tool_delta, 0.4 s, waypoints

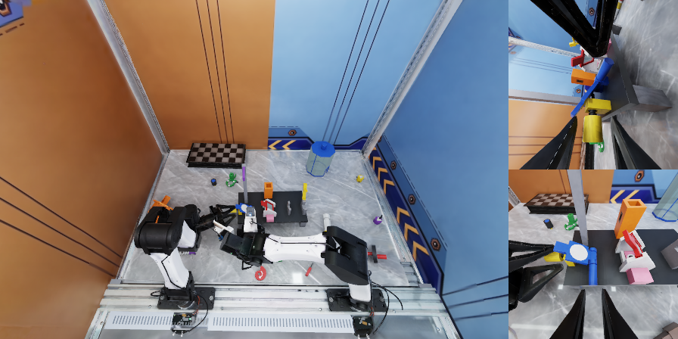R -19 793 376, -1 53 85, 100 0 2, 21. L -99 809 440, 87 14 48, 0 96 -27, 46. Camera 897, -1 77 64, 100 1 0

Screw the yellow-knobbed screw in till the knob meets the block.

R500500500500500500499 L491498498501496501501
